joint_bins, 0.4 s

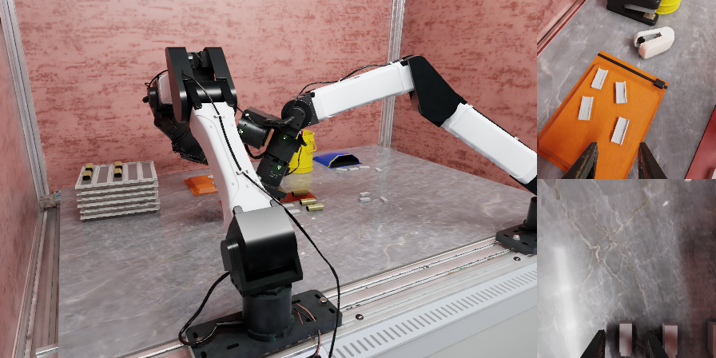R joints 54 147 127 -48 -12 -24, 311 191 19, 6 42 -91, 99 -15 0, 35. L joints 1 143 126 -49 39 56, 562 190 77, 29 -64 -71, -91 -42 0, 37. Camera -370 485 360, 85 -42 -32, -44 -90 0

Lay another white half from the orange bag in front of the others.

125 111 126 112 134 138 98 128 128 128 128 128 128 104
